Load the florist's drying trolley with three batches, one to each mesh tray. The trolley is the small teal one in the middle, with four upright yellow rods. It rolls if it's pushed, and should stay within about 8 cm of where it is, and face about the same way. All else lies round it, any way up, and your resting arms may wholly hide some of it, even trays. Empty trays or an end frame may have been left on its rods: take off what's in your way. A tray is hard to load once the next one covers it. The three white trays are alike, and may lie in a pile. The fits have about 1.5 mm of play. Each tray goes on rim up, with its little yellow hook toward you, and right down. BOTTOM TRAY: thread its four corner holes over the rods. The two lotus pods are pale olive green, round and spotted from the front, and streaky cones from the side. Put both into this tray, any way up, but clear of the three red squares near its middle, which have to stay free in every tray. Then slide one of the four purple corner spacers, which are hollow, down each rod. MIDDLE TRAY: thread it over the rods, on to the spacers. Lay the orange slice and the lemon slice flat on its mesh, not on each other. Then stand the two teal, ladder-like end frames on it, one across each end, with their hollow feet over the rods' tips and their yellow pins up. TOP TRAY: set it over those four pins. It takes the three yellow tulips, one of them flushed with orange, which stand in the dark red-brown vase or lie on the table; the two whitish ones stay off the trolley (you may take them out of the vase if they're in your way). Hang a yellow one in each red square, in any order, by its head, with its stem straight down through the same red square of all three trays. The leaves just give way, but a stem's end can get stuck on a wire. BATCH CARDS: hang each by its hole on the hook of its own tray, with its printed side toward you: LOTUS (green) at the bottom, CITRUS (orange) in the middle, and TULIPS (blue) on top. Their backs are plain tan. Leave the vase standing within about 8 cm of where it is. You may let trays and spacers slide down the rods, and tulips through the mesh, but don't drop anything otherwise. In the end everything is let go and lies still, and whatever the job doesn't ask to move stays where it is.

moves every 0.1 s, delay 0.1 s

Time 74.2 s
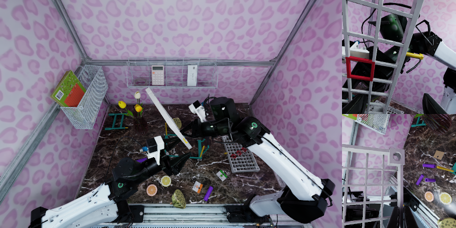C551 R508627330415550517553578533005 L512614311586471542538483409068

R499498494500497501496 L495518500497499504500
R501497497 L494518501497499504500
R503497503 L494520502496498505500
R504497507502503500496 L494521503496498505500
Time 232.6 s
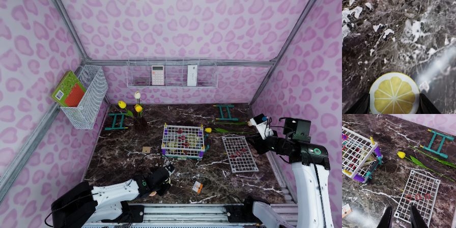C551 R587647337470570565590500543021 L489719311533588534571500429057

L501472501500500500500
L505469504502500497500
L504479502
L502489501
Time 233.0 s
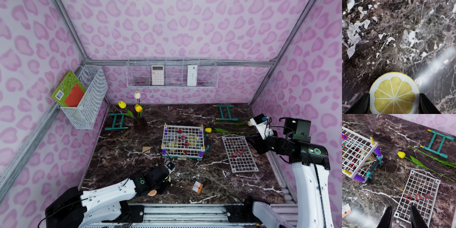C551 R587647337470570565590500543021 L490711311534587535571500429057

L501496500
L501497500
L503496501
L503495502
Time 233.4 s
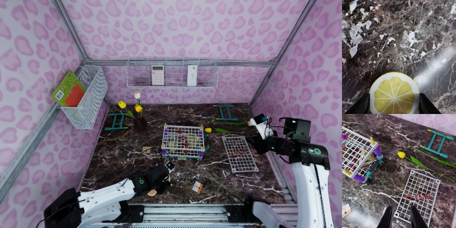C551 R587647337470570565590500543021 L489711311534588534571500429057

L503495502
L503496502
L502498501
hold
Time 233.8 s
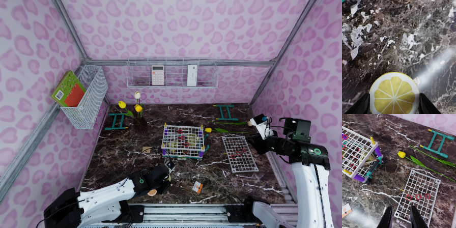C551 R587647337470570564590500543021 L490710311534587535571500429057

hold
L502492502499500501500
L502485503498500503500
L505473505497501504500
L504468505496501506500
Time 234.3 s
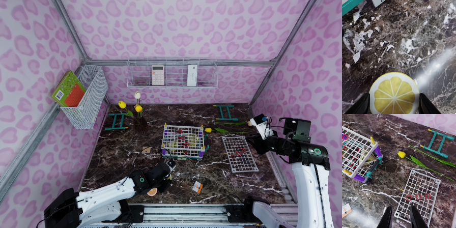C551 R587647337470570564590500543021 L492705312535587535571500429057

L504463506496501506500
L504460506497501506500
L507459509497502505500
L510460511498503504500
